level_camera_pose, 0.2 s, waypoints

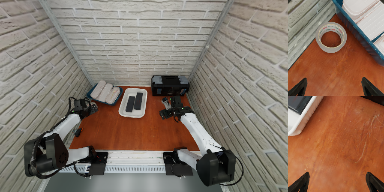R 182 639 344, -20 87 45, 91 -1 41, 93. L -468 686 378, -26 79 56, 83 -11 55, 93. Camera 800, 1 78 63, 100 -1 0
R545660336480587545591499541093 L383671345474579556583489555093

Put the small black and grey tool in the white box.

L373675325462586533555493583094
